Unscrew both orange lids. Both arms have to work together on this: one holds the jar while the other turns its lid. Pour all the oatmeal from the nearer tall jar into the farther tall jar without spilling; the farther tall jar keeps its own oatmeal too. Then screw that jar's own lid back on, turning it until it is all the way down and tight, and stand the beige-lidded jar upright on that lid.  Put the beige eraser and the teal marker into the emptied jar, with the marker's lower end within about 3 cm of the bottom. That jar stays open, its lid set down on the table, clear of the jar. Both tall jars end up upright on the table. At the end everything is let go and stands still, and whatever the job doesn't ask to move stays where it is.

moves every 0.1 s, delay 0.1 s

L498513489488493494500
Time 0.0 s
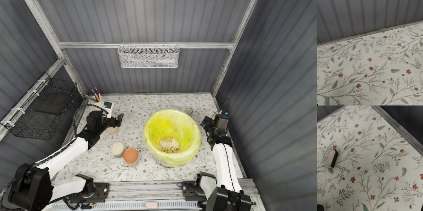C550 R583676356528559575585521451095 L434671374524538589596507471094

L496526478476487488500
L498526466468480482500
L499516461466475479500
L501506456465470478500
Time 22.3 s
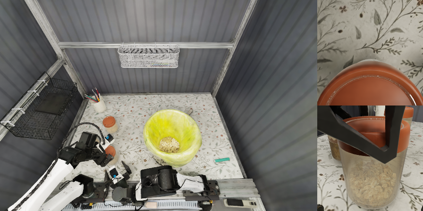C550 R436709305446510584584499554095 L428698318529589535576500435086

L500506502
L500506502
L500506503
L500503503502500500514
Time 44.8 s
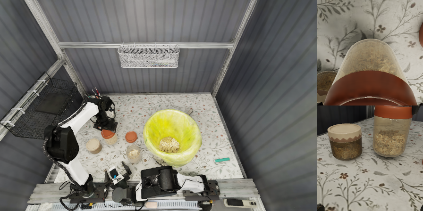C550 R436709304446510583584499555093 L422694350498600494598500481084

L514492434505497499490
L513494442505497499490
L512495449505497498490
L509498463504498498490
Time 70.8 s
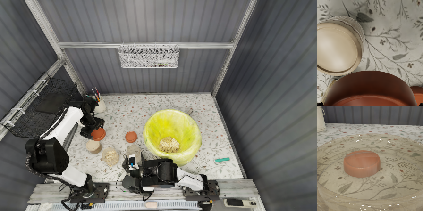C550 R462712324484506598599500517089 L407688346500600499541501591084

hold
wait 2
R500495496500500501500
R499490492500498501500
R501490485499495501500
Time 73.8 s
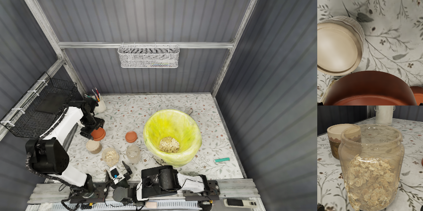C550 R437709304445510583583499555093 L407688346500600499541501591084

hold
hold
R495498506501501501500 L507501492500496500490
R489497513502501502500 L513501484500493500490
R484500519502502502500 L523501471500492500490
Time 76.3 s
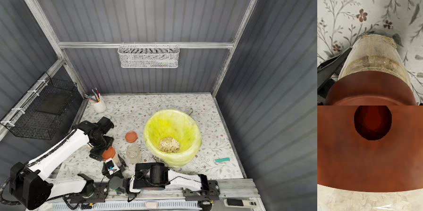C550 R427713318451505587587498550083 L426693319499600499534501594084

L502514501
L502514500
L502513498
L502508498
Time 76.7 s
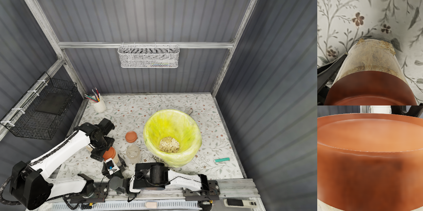C550 R427713318450505587587498550083 L426697319498600500534500594084

L502504498
L502502498
L502502498
L502502498
L502502498
L502502498
L502502498
L502502498
L502502498
L501502500498508499490
L500502501498516499490
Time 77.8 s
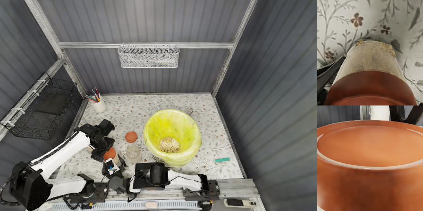C550 R427713318451505587587498550083 L426698319499600501534499594084

L500501501498524500490
L501503501498529500490
L501503501498531500490
L501505501498532500490
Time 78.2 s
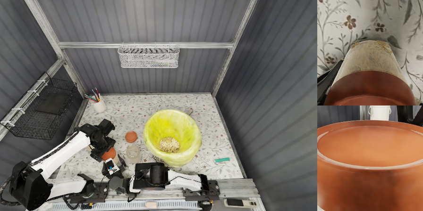C550 R427713318451505587587498549083 L426698319499600501550499586084

L501506501498533500490
L500504500498533500490
L500502500498534501490
L500501500498534501490
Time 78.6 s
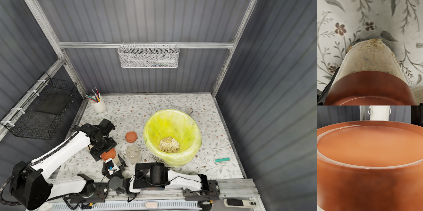C550 R427713318451505587587498549083 L427698320500600502572499570084

L500501500498534501490
L500503500498534501490
L500504500498534501490
L501504500498535501490
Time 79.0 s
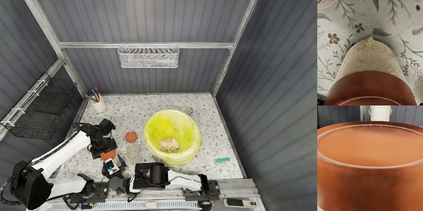C550 R427713318450505587587498550083 L427698320500600501587499549084

L501504500498539501490
L501503500498535501490
L501505500498533501490
L501505500498532501490
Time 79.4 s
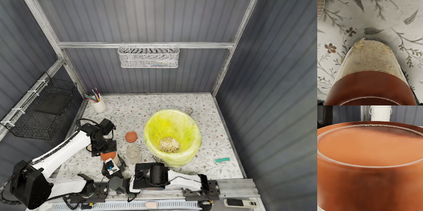C550 R427713318450505587587498550083 L427698320500600501598499522084

L501503500499531502490
L501502499499530502490
L500501499499529502490
L500501500498527502490
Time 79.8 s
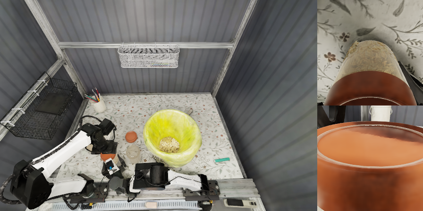C550 R427713318450505587587498550083 L428698320500600501600500499084

L500498499498527502490
L500497499499527502490
L499497499499522502490
L499499499499516502490
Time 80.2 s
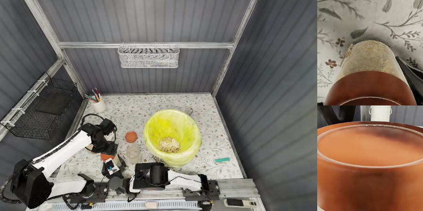C550 R427713318450505587587498550083 L428698320501600501598500480084

L498500499498512502490
L498501499498511502490
L500500500500500500490
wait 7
L500500500499500501490
L500500500498500502490
R500499500500500500514
R500499500500500500512
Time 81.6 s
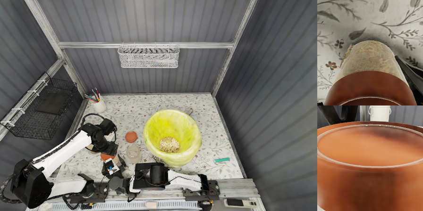C550 R427713318451505587587498549084 L429698320501600501598500478084

R501499500500500499509
R502504500500501495500
R503502494499500494500
R505499489499500495500
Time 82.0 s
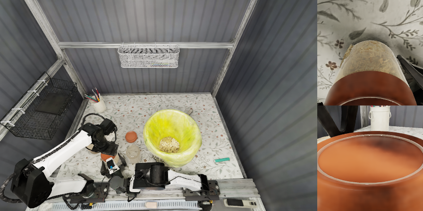C550 R427711318450503587587503550093 L429698320500600501597500478084

R510499482498499495500
R516504476498498494500
R523508470498497491500
R527509469498497490500
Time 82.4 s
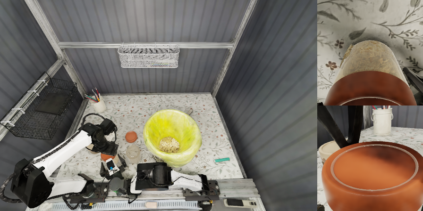C550 R429707314448504585585504552093 L429698320500600501597500478084

R529507473500499486500
R528505478502501483500
R527497481507503474496 L499500500499500501514
R527490483511504467500 L499500500499500501512
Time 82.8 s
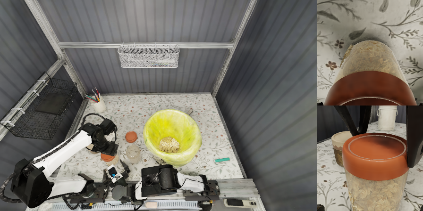C550 R435705305444509582583498556093 L429698320500600501597500478085

R530473482517504459493 L498499497497500502509
R534462481521503453495 L496497496497500503500
R542452483523502449494 L497486498
R548448486524501448500 L499476502501500501500
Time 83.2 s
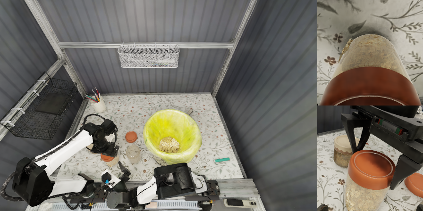C550 R440690297447513583579472555085 L428699317498600496597500477094

R552446493522500452494 L500469508503499500500
R553445498520499456495 L501467512503498500500
R556447504514498464494 L497464517504491500500
R558449508508497470500 L493461523505484500500
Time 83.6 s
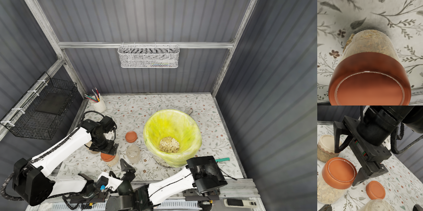C550 R452666294448517584564442551078 L429691318499600496597500477094

R561453515500498480493 L484463528510473501500
R561457518492498488495 L476467529513465502500
R564465525483501498493 L467488523514460506500
R566471529477504505495 L461503519515456510500
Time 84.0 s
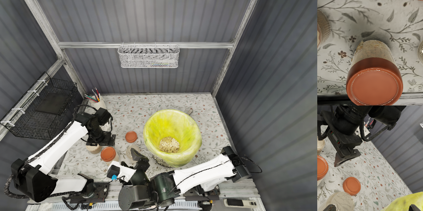C550 R470643298446524581559442556070 L426683325500600501600500500094

R570480534474509511493 L456511517517453510500
R572487534472512515495 L453513518518450508500
R573496534473517517493 L455510520520453507500
R573500533473520519495 L459508521520457506500
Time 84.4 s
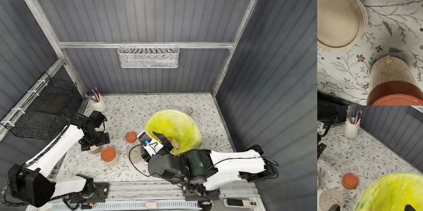C550 R492629311448532579575474560062 L414688326490599506590507542094

R574506530476524520493 L467505518517466506500
R575510528478528520495 L472502516515473505500
R575516522481532520493 L480498514512483505500
R576518519482535520495 L485494512510489504500
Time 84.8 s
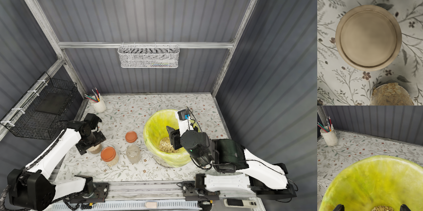C550 R519624323462536585592511537053 L406693328484598510573505568094

R573525513483538520493 L488492512509493504500
R572529509484540520495 L489492511508494504500
R566536502484541520494 L489492509507495504500
R562543499483541519500 L490492509507496504500
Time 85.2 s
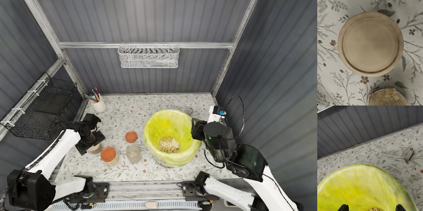C550 R546626328493539592591540490045 L405693329483598512570503572094

R556549496483541519500 L491493507505497503500
R554552494483542520500 L495495506504498502500
R552559492483542519500 L497497504
R552565490483542518500 L499498503
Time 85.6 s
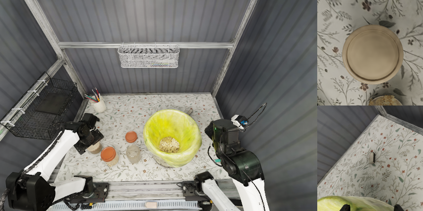C550 R568636327528550582563555445043 L403692330480597516567502574094

R549576490479538514500 L500498502
R545582491476534511500
R536588492473525506500
R530590492471519502500
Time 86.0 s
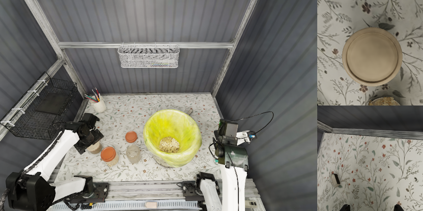C550 R586657324550568553523549416043 L403691331479596517567501574094

R521587487471511498500
R518582483470506495500
R513571480473502493500
R509562480476500492500
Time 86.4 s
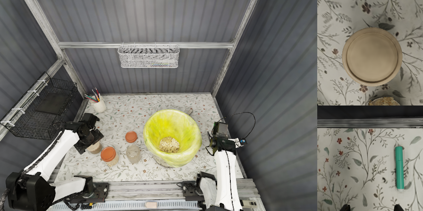C550 R590685321552581527513524404043 L403691331480596517567501574094

R506547481480498493500
R505537481483498494500
R505522485487498494500
R504513487489498495500
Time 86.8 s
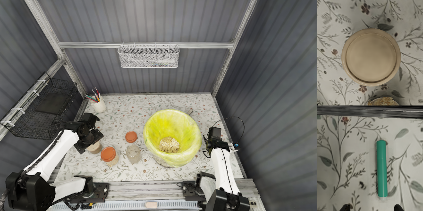C550 R591700318553583515512510401043 L403691331480596517567501574094

R504507488490498496500
R503507487489498496500
R503508485489499496500
R503508484489499497500
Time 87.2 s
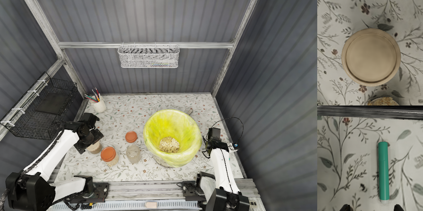C550 R592701319555582516513510401043 L403691331480596517567501574094

R502507485490499497500
R501504489492499498500
R500503492495500499500
R499502496
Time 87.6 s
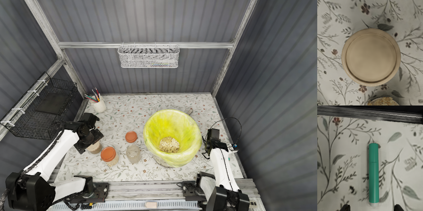C550 R592703316557582510514502401043 L403691331480596517567501574094

R499501498
hold
hold
hold
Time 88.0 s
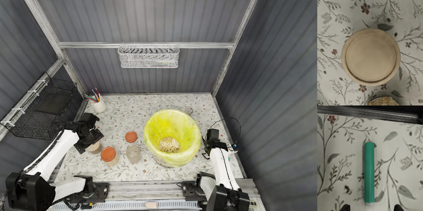C550 R592703315557582508515500401043 L403691331480596517567501574094

hold
L500508504502500500500
L500517509504500500500
L500528509503500500500
L499537506
L498540505500501501500
L497541505
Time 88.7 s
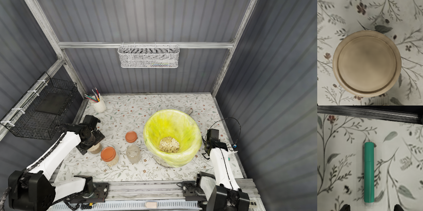C550 R592703315557582508514500401043 L403697332480596519567499574094

L494536507499502501500
L492531509
L490525512
L489524511
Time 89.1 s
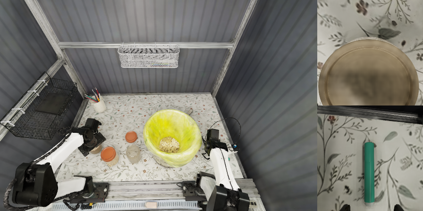C550 R592703315557582508514500401043 L401706334479596518566500575094

L489523508499502500500
L490523505498501500500
L494519502
L498514499
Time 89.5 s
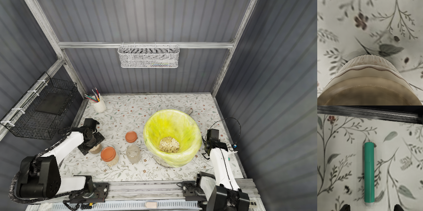C550 R592703315557582508514500401043 L397711337479596518566500575094

L500511497
L501510496
L501510495
L500511495497501500500
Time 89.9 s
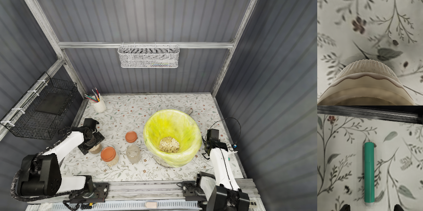C550 R592703315557582508514500401043 L396711338479596519566499575094

L500509495
L500506497
L500502499
hold
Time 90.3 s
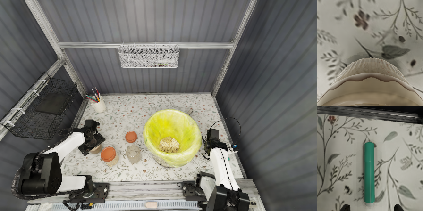C550 R592703315557582508514500401043 L397714336480596517567501574094

hold
hold
hold
L500500500500500500473
L500500500500500500473
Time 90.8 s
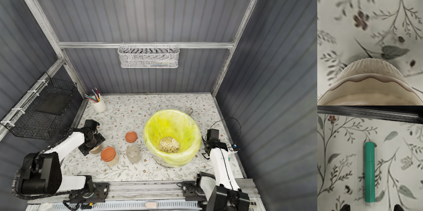C550 R592703315557582509514501401043 L397714337480596517567501574089

L500500500500500500484
L500500500500500500484
L500500500500500500484
R501508505502500500500 L500492494497501500490
R502517510504500499500 L500483489494502500490
R502526508 L503468489494508501490
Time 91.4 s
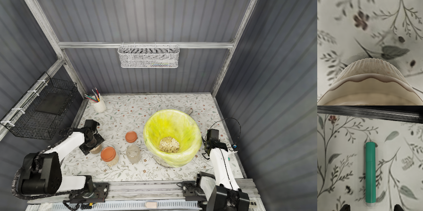C550 R592704315557582509514502401043 L397714336480597516567502574084

R501530507502500500500 L505454491495514502490
R501526507 L512436497501527503490
R502520508 L520426498504538505490
R502516509503500499500 L529427492504548505490
